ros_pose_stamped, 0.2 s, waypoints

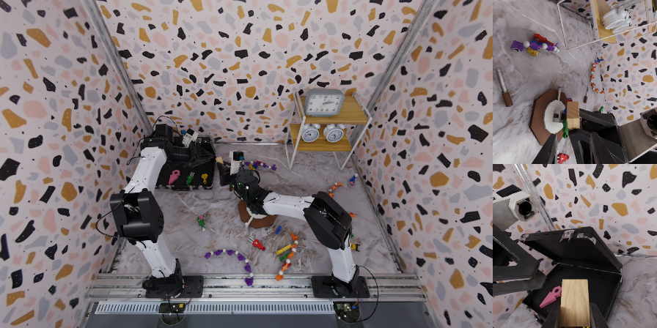R 407 148 225, 81 59 -5, 53 -77 -36, 21. L 418 201 255, 30 -84 -46, -20 -53 83, 30. Camera -129 62 879, 64 -2 -77, 0 -100 2
right_pose: {position: {x: 0.4066, y: 0.1480, z: 0.2251}, orientation: {x: -0.720, y: -0.093, z: -0.604, w: 0.329}}
right_gripper: {position: 0.0213}
left_pose: {position: {x: 0.4180, y: 0.2008, z: 0.2549}, orientation: {x: 0.855, y: -0.012, z: 0.182, w: 0.486}}
left_gripper: {position: 0.0299}

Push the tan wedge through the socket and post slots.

right_pose: {position: {x: 0.4055, y: 0.1476, z: 0.2244}, orientation: {x: -0.719, y: -0.097, z: -0.605, w: 0.328}}
right_gripper: {position: 0.0000}
left_pose: {position: {x: 0.4171, y: 0.2003, z: 0.2543}, orientation: {x: 0.855, y: -0.016, z: 0.182, w: 0.486}}
left_gripper: {position: 0.0295}
